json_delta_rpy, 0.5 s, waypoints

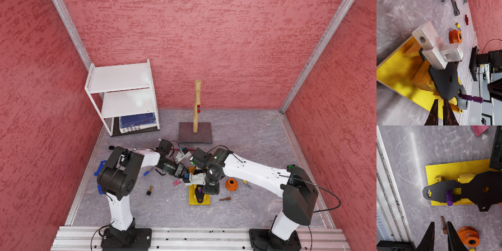R 171 -29 107, -8 10 -99, 99 -9 -9, 17. L 257 49 53, -20 -84 -50, -45 -37 81, 7. Camera -116 57 901, 63 0 -77, 1 -100 1

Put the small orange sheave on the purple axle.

{"right": {"position": {"x": 40.0, "y": -52.7, "z": -8.2}, "rotation": {"roll": -1.2, "pitch": -2.8, "yaw": -23.7}, "grip": 0.43}, "left": {"position": {"x": -17.0, "y": 24.8, "z": 26.5}, "rotation": {"roll": -7.7, "pitch": -27.1, "yaw": -8.4}, "grip": 0.08}}
